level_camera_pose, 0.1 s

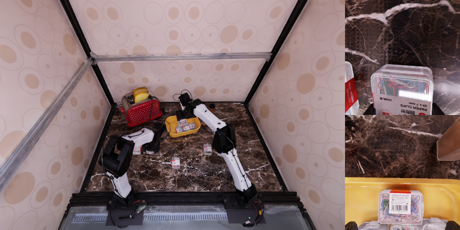R 76 784 654, -14 89 43, 97 3 26, 83. L -151 852 435, -22 96 16, 97 22 -2, 52. Camera 880, -1 76 65, 100 1 0
R519696414486589543597503526083 L462713359478596516597522498052

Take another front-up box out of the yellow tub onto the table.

R520698414488589543597501523082 L462715360476595518597524499012
